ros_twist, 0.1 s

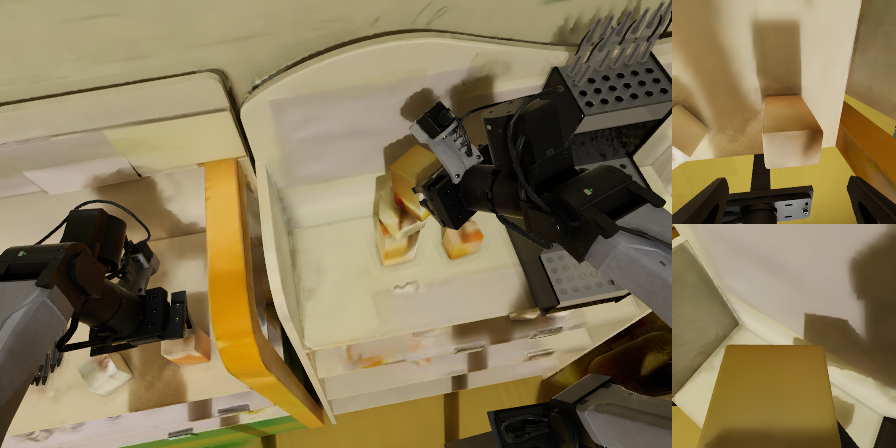R 331 -148 245, 61 44 -66, 58 -81 0, 48. L 209 274 128, -1 -12 -99, 1 -99 12, 88. Camera -7 1 777, 48 -2 -88, -14 -99 -5

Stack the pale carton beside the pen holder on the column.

right_twist: {linear: {x: -0.004, y: -0.002, z: -0.046}, angular: {x: -0.02, y: 0.05, z: 0.01}}
right_gripper: {position: 0.031}
left_twist: {linear: {x: 0.000, y: 0.000, z: 0.000}, angular: {x: 0.00, y: 0.00, z: 0.00}}
left_gripper: {position: 0.087}
